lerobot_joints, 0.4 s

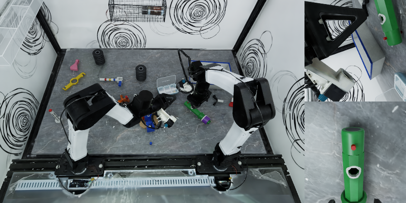R joints 16 97 64 -59 2 -24, 278 -234 76, 0 -5 -100, 64 -77 4, 40. L joints -53 112 43 56 7 109, 282 -108 121, 48 -85 -22, 15 32 -94, 30. Camera -196 20 860, 53 -4 -85, -3 -100 3
{"right_j1.pos": 15.6, "right_j2.pos": 96.7, "right_j3.pos": 64.4, "right_j4.pos": -58.9, "right_j5.pos": 2.3, "right_j6.pos": -24.4, "right_grip.pos": 43, "left_j1.pos": -53.3, "left_j2.pos": 111.8, "left_j3.pos": 43.4, "left_j4.pos": 55.6, "left_j5.pos": 6.9, "left_j6.pos": 109.3, "left_grip.pos": 32}

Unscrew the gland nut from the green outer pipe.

{"right_j1.pos": 14.2, "right_j2.pos": 98.9, "right_j3.pos": 60.5, "right_j4.pos": -53.2, "right_j5.pos": 0.6, "right_j6.pos": -25.8, "right_grip.pos": 43, "left_j1.pos": -53.3, "left_j2.pos": 111.8, "left_j3.pos": 43.4, "left_j4.pos": 55.6, "left_j5.pos": 7.0, "left_j6.pos": 109.3, "left_grip.pos": 32}
